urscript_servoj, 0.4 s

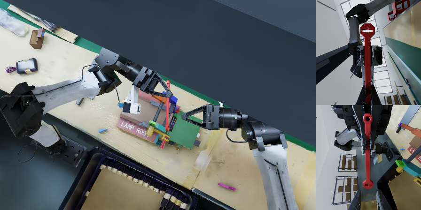R joints 34 105 106 -53 -71 29, 250 -22 341, -36 90 -25, 27 -15 -95, 25. L joints -28 94 63 48 71 91, 286 55 341, -16 -98 9, 27 -13 -95, 8. Camera 64 -26 1053, 24 12 -96, 45 -89 0
servoj([0.5978, 1.8272, 1.8509, -0.9197, -1.2385, 0.5041]) # right
rq_move(189) # right
servoj([-0.4839, 1.6487, 1.0999, 0.8411, 1.2352, 1.5808]) # left
rq_move(233) # left

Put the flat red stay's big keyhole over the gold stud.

servoj([0.5982, 1.8342, 1.8503, -0.9078, -1.2577, 0.5077]) # right
rq_move(185) # right
servoj([-0.4839, 1.6488, 1.0998, 0.8383, 1.2352, 1.5808]) # left
rq_move(255) # left
